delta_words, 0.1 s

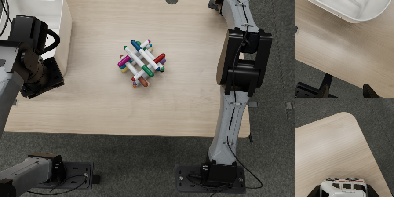R 275 828 626, 23 80 55, 92 1 -40, 55. L -268 684 261, -9 98 16, 90 1 43, 45. Camera 855, 0 95 31, 100 0 0

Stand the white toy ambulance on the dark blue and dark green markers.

R left 22 up 71 near 19 tipaway 3 cw 2 close 6 L right 0 open 1
